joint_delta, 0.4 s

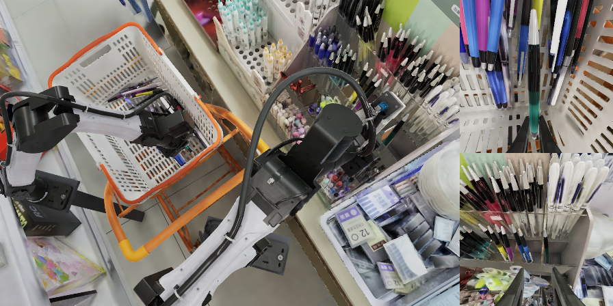R joints -31 56 65 -39 10 6, 256 -494 321, 66 -58 -49, -66 -75 -1, 29. L joints -54 134 72 -17 -4 -109, 260 -27 -109, 20 -13 -97, 80 -55 23, 10. Camera 1 -371 900, 25 18 -95, 26 -96 -11

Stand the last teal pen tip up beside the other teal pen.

R500500500500500500501 L500494499509499502493
